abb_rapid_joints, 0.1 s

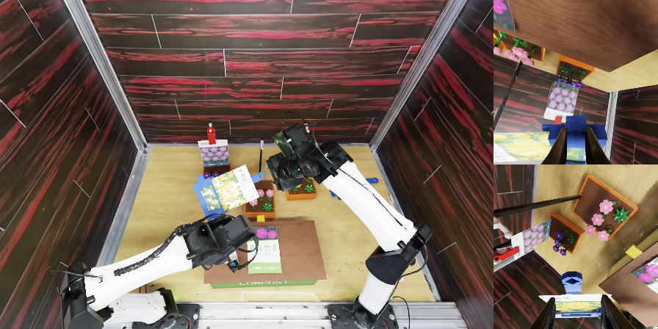R joints 40 104 120 -71 0 101, 333 -21 311, 44 37 -82, -73 -38 -56, 46. L joints -62 69 60 -58 -45 103, 227 143 213, 75 11 -66, -33 92 -22, 20. Camera -116 53 914, 63 0 -78, 0 -100 0
T_ROB_R: MoveAbsJ [39.8,103.5,119.6,-71.2,0.0,100.6], vmax, fine, tool0;
T_ROB_R: g_MoveTo 45.7;
T_ROB_L: MoveAbsJ [-62.0,68.8,59.6,-57.8,-45.0,103.4], vmax, fine, tool0;
T_ROB_L: g_MoveTo 19.6;

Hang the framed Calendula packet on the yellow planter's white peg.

T_ROB_R: MoveAbsJ [39.9,104.7,118.9,-69.3,0.0,100.6], vmax, fine, tool0;
T_ROB_R: g_MoveTo 46.2;
T_ROB_L: g_MoveTo 7.8;
